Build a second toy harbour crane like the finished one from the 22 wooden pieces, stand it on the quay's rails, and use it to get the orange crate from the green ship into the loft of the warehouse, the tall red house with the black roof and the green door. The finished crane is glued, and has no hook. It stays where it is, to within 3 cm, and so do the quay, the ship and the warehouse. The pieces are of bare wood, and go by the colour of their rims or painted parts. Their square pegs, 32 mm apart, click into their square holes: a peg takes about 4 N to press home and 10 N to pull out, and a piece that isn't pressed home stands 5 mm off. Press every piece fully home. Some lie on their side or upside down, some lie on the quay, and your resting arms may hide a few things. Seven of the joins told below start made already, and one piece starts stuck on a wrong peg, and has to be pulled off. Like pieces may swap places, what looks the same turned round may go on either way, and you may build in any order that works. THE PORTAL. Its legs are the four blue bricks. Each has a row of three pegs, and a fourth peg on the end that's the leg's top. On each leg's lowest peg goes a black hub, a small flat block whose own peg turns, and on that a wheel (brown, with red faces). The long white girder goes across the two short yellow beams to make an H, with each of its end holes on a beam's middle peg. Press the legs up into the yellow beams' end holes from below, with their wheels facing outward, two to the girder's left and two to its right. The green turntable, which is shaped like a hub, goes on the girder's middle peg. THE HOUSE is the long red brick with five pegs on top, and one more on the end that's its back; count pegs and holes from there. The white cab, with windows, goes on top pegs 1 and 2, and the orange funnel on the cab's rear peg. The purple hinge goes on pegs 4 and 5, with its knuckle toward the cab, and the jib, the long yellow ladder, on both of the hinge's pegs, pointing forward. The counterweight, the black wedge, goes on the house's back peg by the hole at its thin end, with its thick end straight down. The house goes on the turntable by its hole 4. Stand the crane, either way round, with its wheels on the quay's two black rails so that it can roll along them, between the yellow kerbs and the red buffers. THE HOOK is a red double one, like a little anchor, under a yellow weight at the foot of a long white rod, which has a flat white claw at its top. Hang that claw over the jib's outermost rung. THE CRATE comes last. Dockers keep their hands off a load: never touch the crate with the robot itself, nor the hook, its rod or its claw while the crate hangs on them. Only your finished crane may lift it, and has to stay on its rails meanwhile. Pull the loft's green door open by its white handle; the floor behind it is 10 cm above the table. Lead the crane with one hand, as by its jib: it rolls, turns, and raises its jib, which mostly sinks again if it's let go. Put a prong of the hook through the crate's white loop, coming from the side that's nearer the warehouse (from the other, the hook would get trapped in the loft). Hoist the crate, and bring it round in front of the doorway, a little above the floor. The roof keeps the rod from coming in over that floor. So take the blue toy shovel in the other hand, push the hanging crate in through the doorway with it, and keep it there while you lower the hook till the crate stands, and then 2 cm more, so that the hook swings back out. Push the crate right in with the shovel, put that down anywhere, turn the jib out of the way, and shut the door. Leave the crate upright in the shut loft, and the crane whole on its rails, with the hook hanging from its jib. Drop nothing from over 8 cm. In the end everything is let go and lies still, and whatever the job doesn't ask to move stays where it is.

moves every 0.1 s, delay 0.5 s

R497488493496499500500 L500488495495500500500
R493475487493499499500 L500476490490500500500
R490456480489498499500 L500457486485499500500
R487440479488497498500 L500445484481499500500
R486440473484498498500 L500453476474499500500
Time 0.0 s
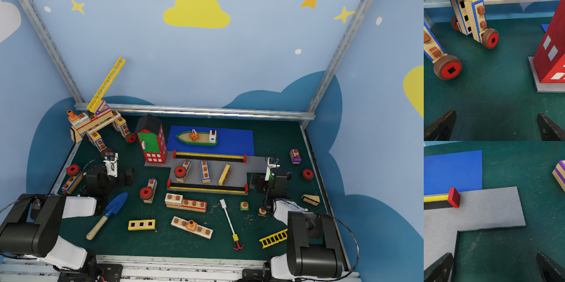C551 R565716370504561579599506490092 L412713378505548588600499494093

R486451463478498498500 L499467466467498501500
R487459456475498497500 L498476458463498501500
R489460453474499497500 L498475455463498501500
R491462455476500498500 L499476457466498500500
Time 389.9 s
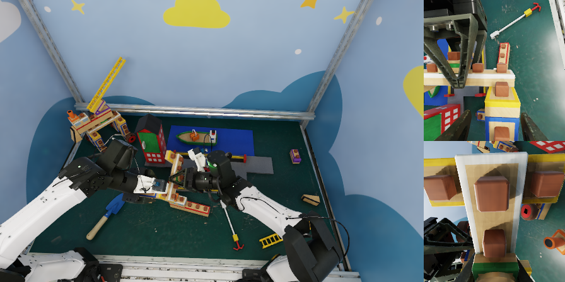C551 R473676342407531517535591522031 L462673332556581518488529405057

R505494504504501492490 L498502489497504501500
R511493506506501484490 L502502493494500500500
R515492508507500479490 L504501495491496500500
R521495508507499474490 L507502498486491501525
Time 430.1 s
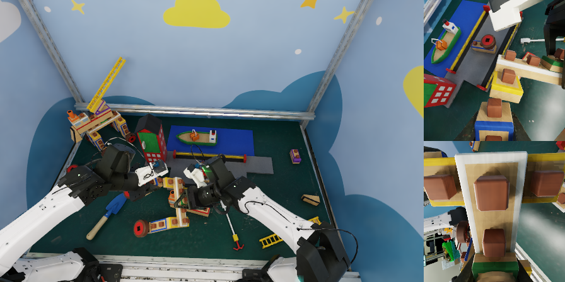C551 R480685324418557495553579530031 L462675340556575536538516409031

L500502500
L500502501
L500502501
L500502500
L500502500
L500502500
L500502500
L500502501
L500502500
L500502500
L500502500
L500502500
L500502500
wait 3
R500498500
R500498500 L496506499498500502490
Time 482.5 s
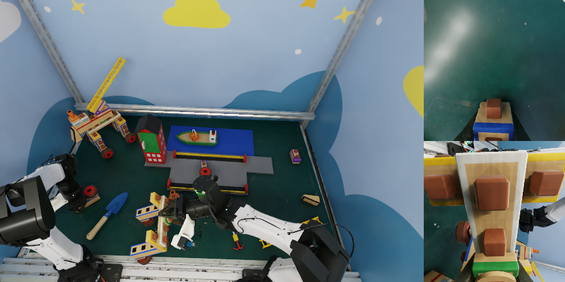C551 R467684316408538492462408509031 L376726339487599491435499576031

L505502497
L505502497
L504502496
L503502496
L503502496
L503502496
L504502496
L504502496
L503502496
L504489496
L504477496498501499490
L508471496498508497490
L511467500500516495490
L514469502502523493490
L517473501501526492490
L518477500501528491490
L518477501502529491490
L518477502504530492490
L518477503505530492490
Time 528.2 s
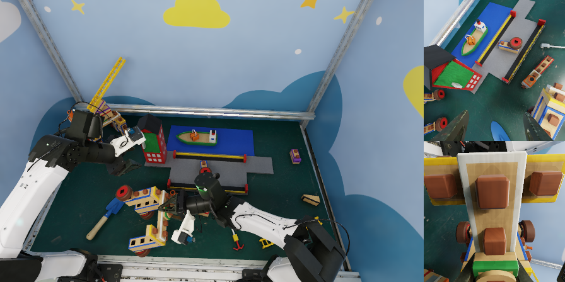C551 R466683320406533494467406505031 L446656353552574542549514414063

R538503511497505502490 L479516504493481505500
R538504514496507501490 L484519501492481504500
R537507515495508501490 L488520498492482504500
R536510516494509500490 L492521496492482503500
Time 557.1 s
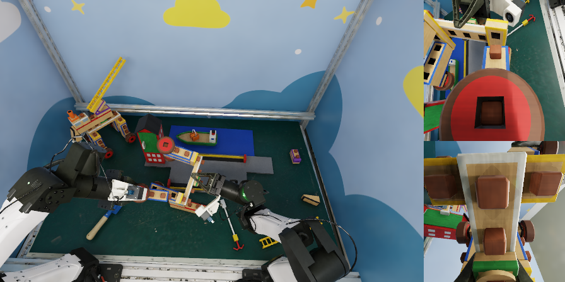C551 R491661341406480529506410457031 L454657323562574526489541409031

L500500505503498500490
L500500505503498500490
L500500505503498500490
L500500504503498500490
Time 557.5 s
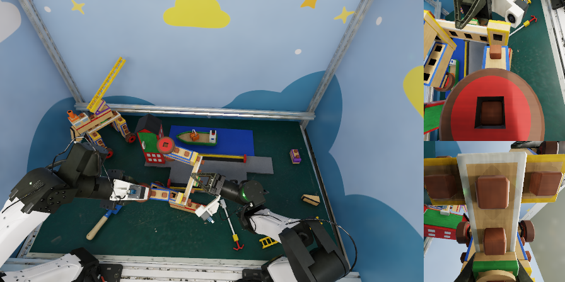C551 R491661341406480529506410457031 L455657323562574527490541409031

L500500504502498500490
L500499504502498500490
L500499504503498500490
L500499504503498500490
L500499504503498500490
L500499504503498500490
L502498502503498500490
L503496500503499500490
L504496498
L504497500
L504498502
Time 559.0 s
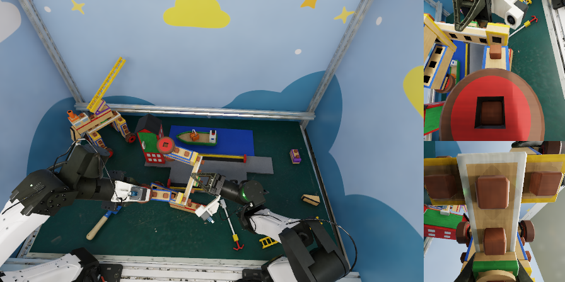C551 R491661341406480529506410457031 L456657322562574528490543410031

L500500503
L500500502
L500500502
L500499502
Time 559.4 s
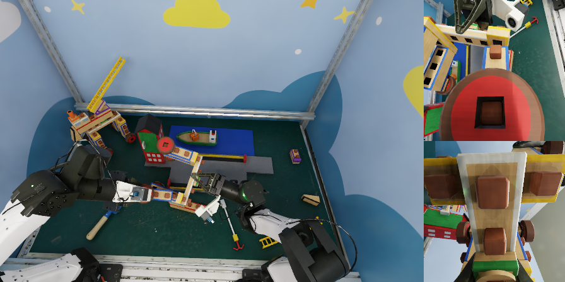C551 R491661341406480529506410457031 L457657322562573529490543410031

L500499502
L500499502
L500499502
L500499502
L500499502
L500499502
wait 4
L503501500
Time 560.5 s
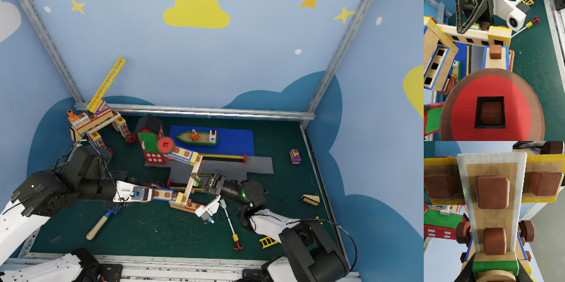C551 R491661341406480529506410457031 L457657323562573530491544411031

L506502499
L507502500
L507502501
L505501502
L504501503
L504501503
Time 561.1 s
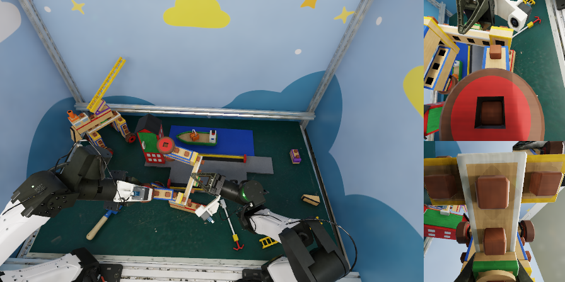C551 R491661341406480529506410457031 L458657323562573530491544411031

L504501503
R501500501 L504500501
R501500502500501500490 L504500499
R501501503499502500490 L505499497499502498490
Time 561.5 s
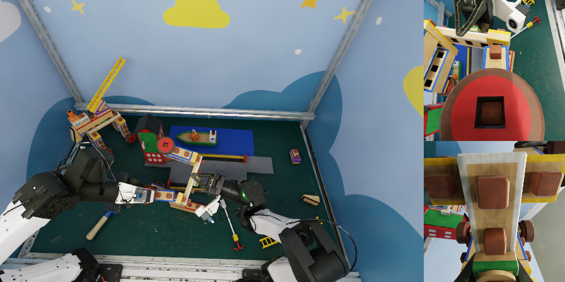C551 R491662341406480529506410458031 L458657322561573531491545411031

R502502505 L505499494499502498490
R502502506499503500490 L505498492498503498490
R502503507498503500490 L505497490498504498490
R502503507498504500490 L505497489497505498490
R503504508498504500490 L504497489497505498490
R503503508498504500490 L504497489497505497490
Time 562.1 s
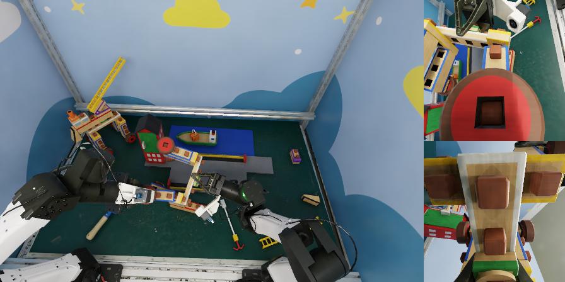C551 R491662341406480529506410458031 L459657322561573531492545411031

R503504508498504500490 L504497489497505498490
R502503507498503500490 L507498490497505498490
R501503506498503500490 L509500492497504498490
R501502504499502500490 L507500495498503499490
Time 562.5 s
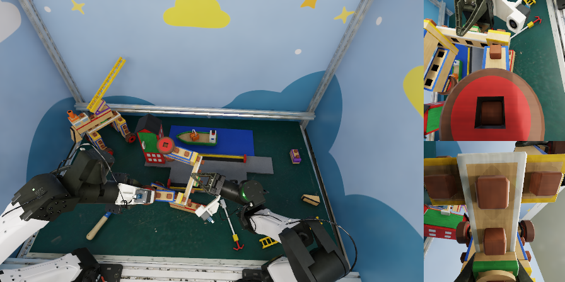C551 R491662341406480529506410458031 L459657322561573532492545411031

R500501502499501500490 L506501499
R500500501500501500490 L504501501499502499490
R500499499500500500490 L502501503499501500490
L502501503
L503500502
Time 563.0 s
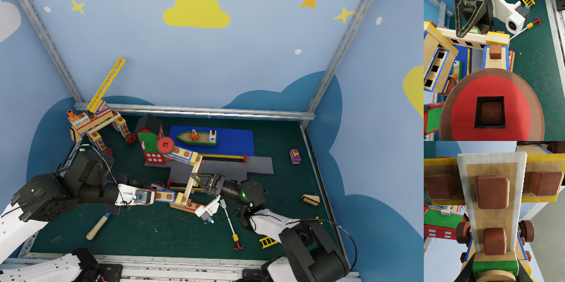C551 R491662341406480529506410458031 L459657321561573532493545411031

L503501501
L503501501
L503501501
L503501501
L503501501
L503500501
L502499501
L502498500
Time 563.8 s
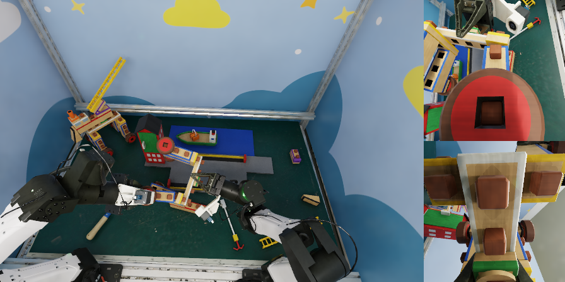C551 R491661341406480529506410458031 L459657321561573532493545411031

L502498500
L502498500
L502498500
L502498500
R501501504500502500490 L505498495499503498490
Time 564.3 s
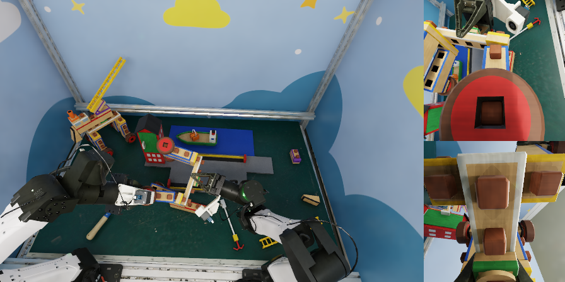C551 R491661341406481529506410458031 L459657321561573531493545411031

R502503508499503500490 L509497490498505497490
R501502506 L508499495498509496490
R501501505 L507500501497512494490
R500501505 L508500503496516493490
R501501504499502501490 L509501503495519492490
R500500502 L510501502496520492490
R499500500500499500490 L510501502496520492490
R498500498 L510502501497519493490
R497499496501497500490 L509502502497518493490
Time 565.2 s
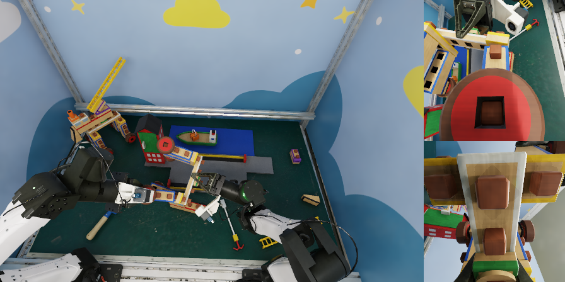C551 R491661341407480530506410458031 L459657322563572528490544411031

R496498497501498501490 L511500495497516493490
R496497499501499501490 L513499490497513493490
R495496500501500502490 L515494484497510495490
R496495503501502502490 L517490480497509496490
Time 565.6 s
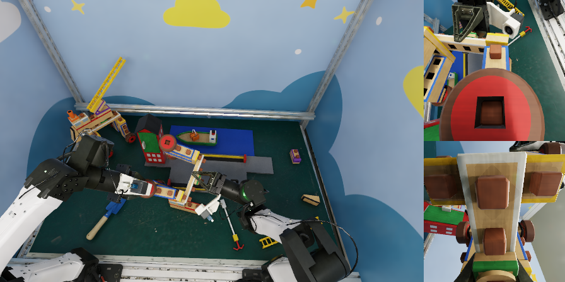C551 R492661343407480532505409458031 L460658327570569516481540411031

R496495503 L514492479496506494490
R497497505 L510496481496503492490
R497498505 L509499482495505490490
R497498505 L509501485494507489490
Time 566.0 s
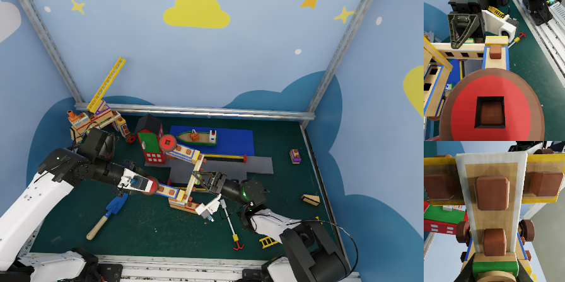C551 R492662343407481532505409458031 L462660329574567506472539412031

R498499503499501500490 L505500492494507493490
R498501501500499500490 L502500496495506496490
R498501498500498500490 L499499498496505499490
R498500495501496500490 L497498499498504501490
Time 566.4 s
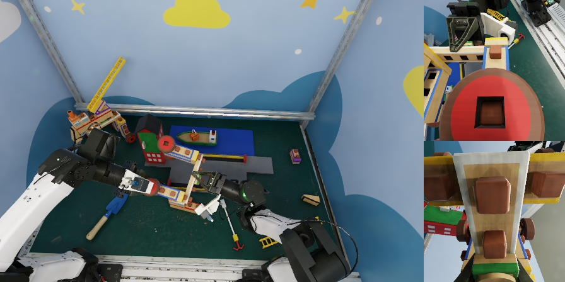C551 R491661342407479531506410457031 L462659328574566507471541413031

R498501494501496500490 L497499497498503502490
R498501493501495499490 L496497493499501503490
R497501493501495499490 L495495491500498505490
R497501493501495499490 L494493490501495507490
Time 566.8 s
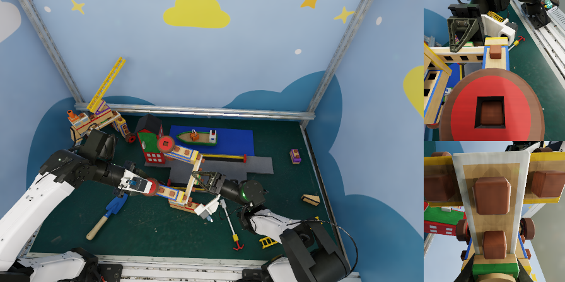C551 R491661343408480532505409458031 L462660329576564504471540413031

R497502493501495499490 L493496492500496505490
R497502493501495499490 L492499494499497501490
R497502493501495499490 L492500494
R497503493501495499490 L493501493
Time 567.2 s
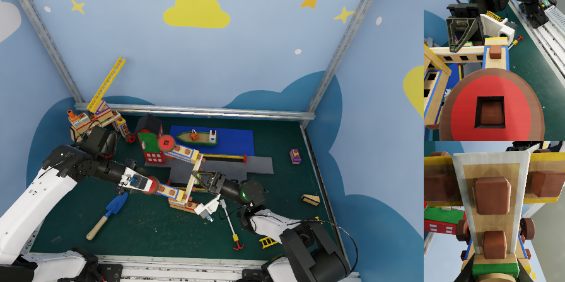C551 R492661343408480533505409458031 L462660330576565502469539414031

R497503494501495499490 L494501493
R497503494501495499490 L494501493
R497504494500495498490 L494501493
R497504494500495498490 L494501493
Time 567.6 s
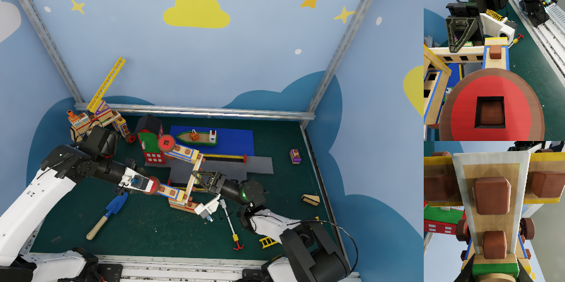C551 R492661343408479533505410458031 L462659329574567504469540414031

R497504494500495498490 L494501493
R497504494500495498490 L494501493
R498504495500496498490 L495501495
R498504495500496498490 L496501496
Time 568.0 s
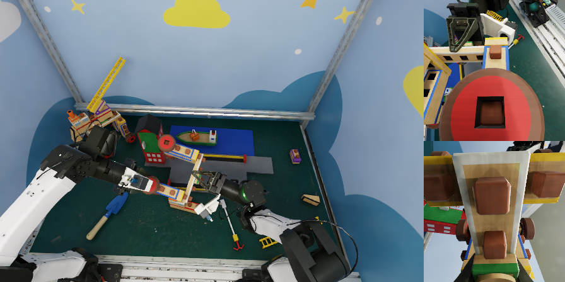C551 R492660343408479533506410457031 L462659329575566504469540414031

R498505496500496498490 L496501497
R499505497500497498490 L496502497
R499505497500497498490 L496502497
R499505497500497498490 L496502497
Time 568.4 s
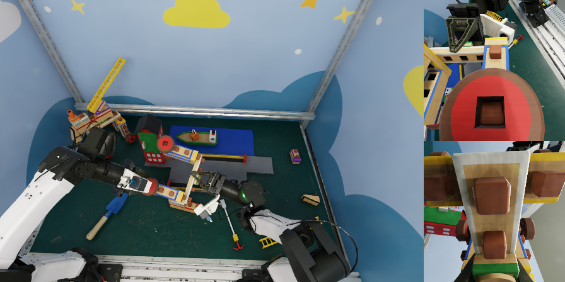C551 R491660342408479532506410457031 L462659328575566504469540414031

R499505497500497498490 L496501498
R499505497500497498490 L496501498
R499505498500497499490 L496501498
R499504498500497499490 L496501498
R499504498 L496501498
R499504498500497499490 L496501498
R499501502500500500490 L504498493498500499490
R499497506499504501490 L512495488498502496490
R499496508499505502490 L517492485498503496490
R499495510499506502490 L520488484498505496490
R500496511499506502490 L518491484497505494490
R500496511499506502490 L516495484497504491490
R500496511499506502490 L515497486496507489490
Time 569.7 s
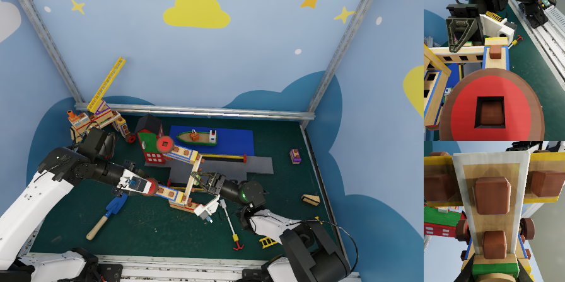C551 R491660341407479531507410457031 L462659328575566504470539413031

R500496512499506502490 L515499490495509488490
R501495513499507502490 L517496494494512490490
R502495514499507502490 L518494497495514492490
R502496511500506502490 L514493499497511497490
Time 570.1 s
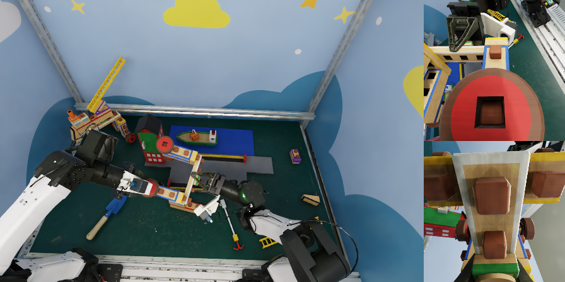C551 R491660341407479530507410457031 L462659327574567507473540412031

R502495507501504502490 L508492500499507500490
R501496502502501501490 L503493499500504502490
R501498500 L500494500502502504490
R501499499501499500490 L499496501502501505490
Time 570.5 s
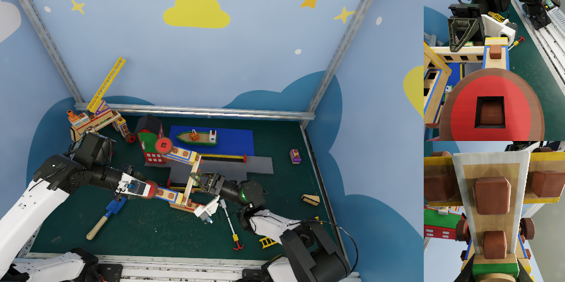C551 R490661341407479530506410458031 L461660326576565506474540412031

L498498499502498503490
R500502499 L497500497502495501490
R500503499 L496502496502493499490
R500503499 L497501498501496500490
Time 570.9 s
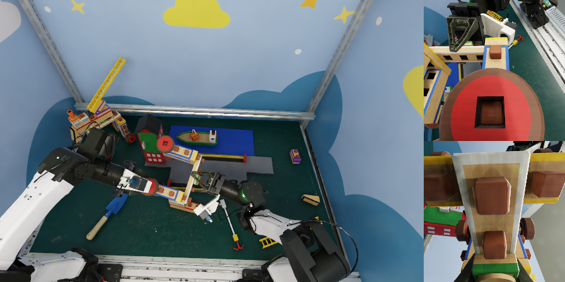C551 R491660342408479532506410458031 L462659328575566504471538412031

R501503501 L498500503500500501490
R503503502 L499500505
R503503502 L500500505
R503503503 L499500505
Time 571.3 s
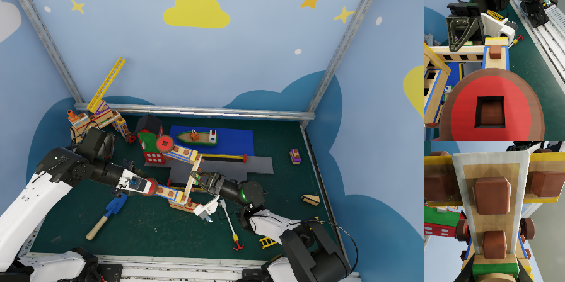C551 R491660341408478531507410457031 L461658327575566506472540413031

R503503502 L499499505
R503503502 L499499505
R503503502 L499499504
R503503502 L499500504
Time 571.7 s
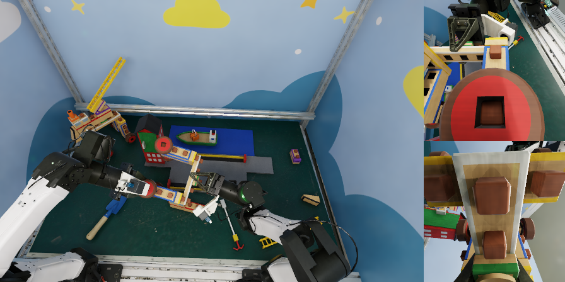C551 R490660341407478530507410457031 L461659326575565506473540412031

R503503502 L499499504
R503503502 L499499504
R502503502 L499499504
R502503502 L499499504
R502503502 L499499504
R502503502 L499499504
R501503501 L498500502
R501503500 L498500501
R501503500 L498500501
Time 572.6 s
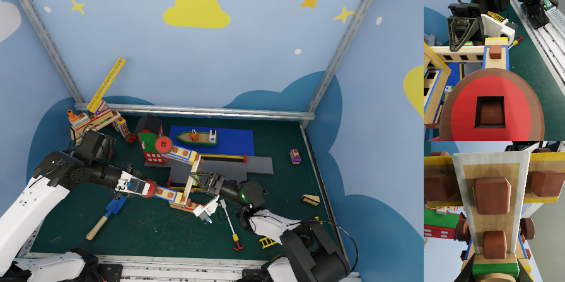C551 R490660341407478530507410457031 L461659327575565506472540412031

R501503500 L498500501
R501503500 L498500501
R501503500 L498500501
R501502500 L498500501
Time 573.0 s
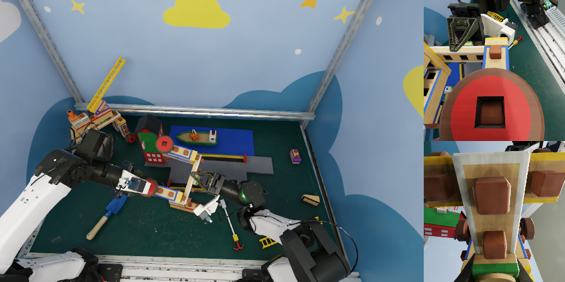C551 R491660341407478531507410457031 L461658327575566505472539413031

R501503500 L498500501
R501503501 L498500501
R501503501 L498500501
R501502501 L498500501501499501531
R501502500 L498500501501499501531
R501502501 L498500501501499501527
R498502500
R498501500 L502500498
R498501500 L503500498
R498501501 L494493497501502499500
R498501501 L486485496502502498500
R498501501 L478478495503500496500
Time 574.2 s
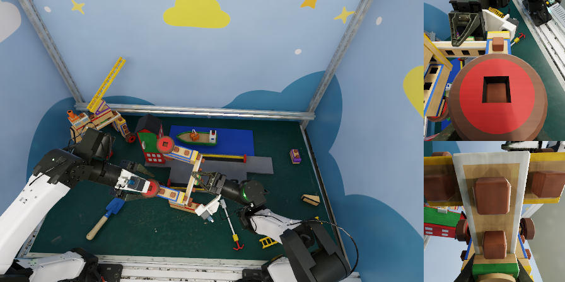C551 R491660341407479530507410457031 L460658328574567507473540412061

R498501501 L478476491502501494500
R498501501 L482485491496498493500
R499501501 L487493493492494492500
R499501502 L492504498488492491500
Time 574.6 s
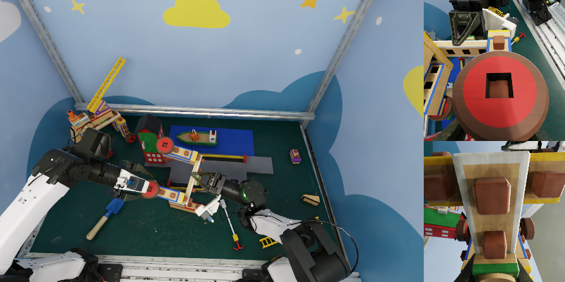C551 R491660341407479529507410457031 L459657328574567509474540412061

R500501502 L495509502487490490500
R505502506496505499490 L497517506484489489500
R510503509492508498490 L499521511483488488500
R515503513488511497490 L500525516484487487500
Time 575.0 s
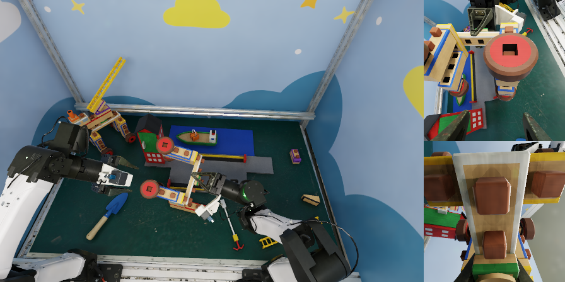C551 R491660341407479529507410457031 L450651330574565517481544412061

R519503516485514497490 L501527519485487487500
R520507518483515496490 L503531521486487487500
R518511519480515496490 L505533524487488486500
R513512516483511497490 L506524519491491488500
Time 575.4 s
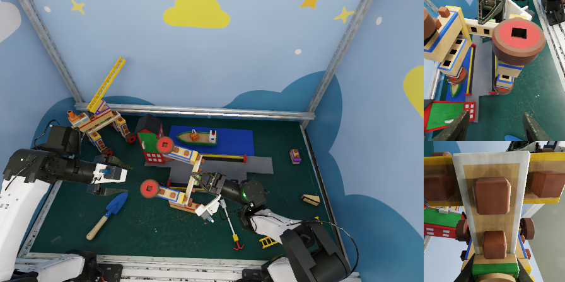C551 R491660341407480530506409458031 L445654331575563519494536407061

R511509515484510497490 L506525521492492489500
R511504515485510498490 L507528523492492489500
R509496512488508499490 L507530520491494490500
R509488512489509500490 L508534521491494491500
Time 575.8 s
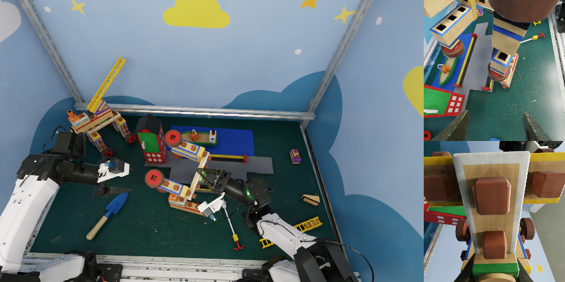C551 R496659344410485541500406465031 L444663336576561521508523403061

R509486512489509501490 L509534522493494491500
R508486509491507501490 L509531519494495492500
R509488510489508500490 L511532518495496492500
R509489511487509500490 L511531519496496492500
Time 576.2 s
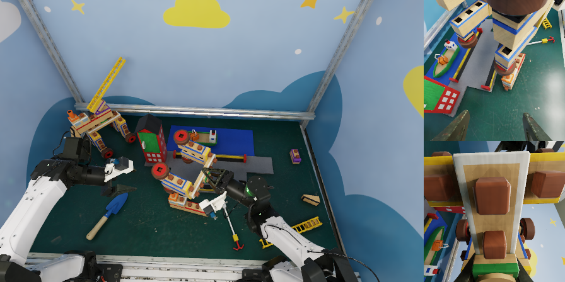C551 R500667348416500554491401486031 L444673342578558524521512403061

R509488512485510499490 L510524513497498493500
R510487512485511499490 L510514507498500495500
R509489512485511499490 L510503502500501495500
R509491511484512498490 L509502499500502496500
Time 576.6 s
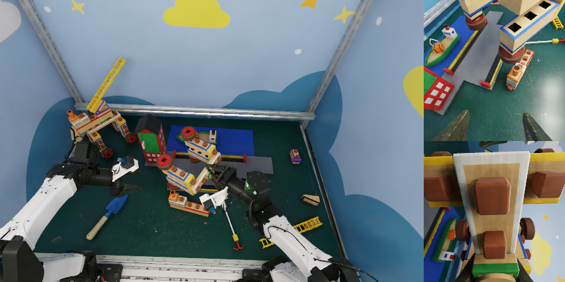C551 R504668352422510562487401499031 L444684348578557526529503404061

R508493511484512498490 L509503496499502496500
R507496512483511497490 L508505495498503497500
R506499512482511497490 L508505494498503497500
R504501510482511497490 L508505494498503497500
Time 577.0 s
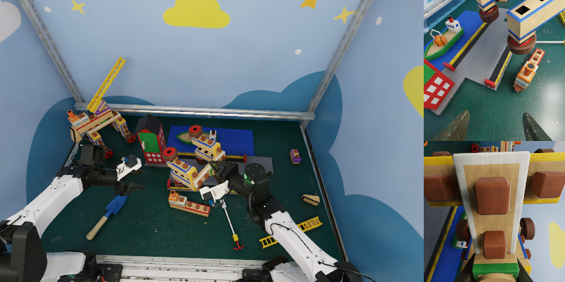C551 R507669356431524568483403516031 L445690353578556528534500406061

R504500509482511497490 L508505494497503497500
R503499508483511496490 L508505494497503497500
R503499507483511496490 L508505494498503497500
R503500507484511496490 L508505494498503497500
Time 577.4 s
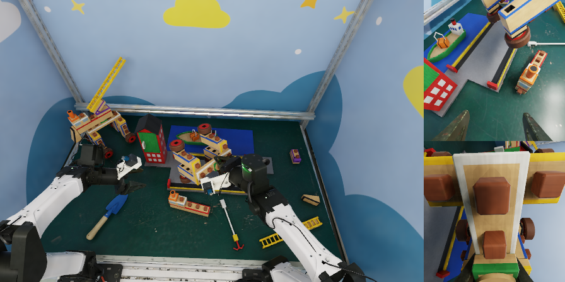C551 R511669360442538572481408534031 L445690354578555529534501406061

R504502506483512496490 L508505494497503497500
R504504505483512495490 L508505494497503497500
R504504504483513495490 L508505494497503497500
R504505503483513494490 L508505494497503497500
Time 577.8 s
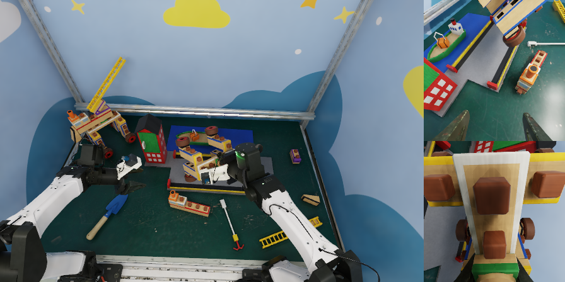C551 R514671364455555570480417552031 L445690354578555529534501406061

R505506502483513494490 L508505494497503497500
R506508501482513493490 L508505494498503497500
R507510499482514493490 L505505495498502497500
R508511498482514492490 L503503497
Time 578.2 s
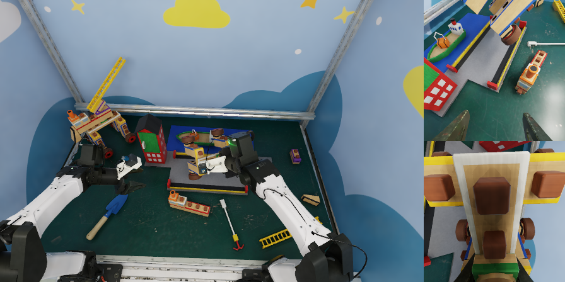C551 R516672368468568565482428567031 L445690354578555529534501406061

R509512495482514492490 L502501500
R510513494482514492490
R508510490485511493490
R508511489486510493490
